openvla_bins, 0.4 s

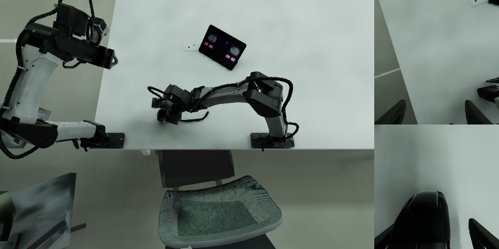R -100 -53 881, -59 22 78, 9 -94 33, 83. L -307 -252 689, 16 -16 97, 94 32 -11, 76. Camera 856, 0 -32 -95

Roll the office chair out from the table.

162 113 67 126 128 127 229 128 128 128 128 128 128 205
